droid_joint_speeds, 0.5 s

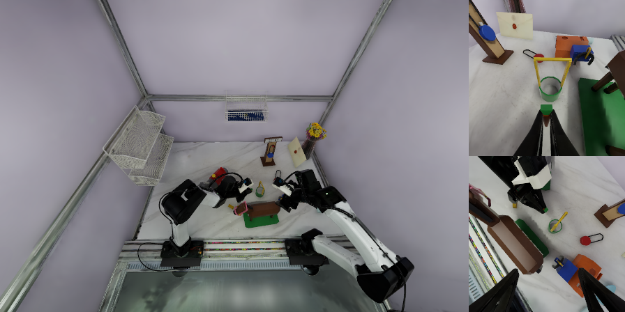R joints 22 52 52 -58 -14 -32, 197 -180 191, 38 41 -83, 83 -55 11, 85. L joints -40 106 40 36 26 15, 285 -40 71, 30 -84 -45, -95 -33 -1, 11. Camera -125 63 892, 63 -2 -77, -1 -100 1

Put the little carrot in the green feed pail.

[0.00, 0.00, 0.00, 0.00, 0.00, 0.00, 0.10, -0.04, 0.15, 0.06, 0.16, 0.00, -0.04, 1.00]
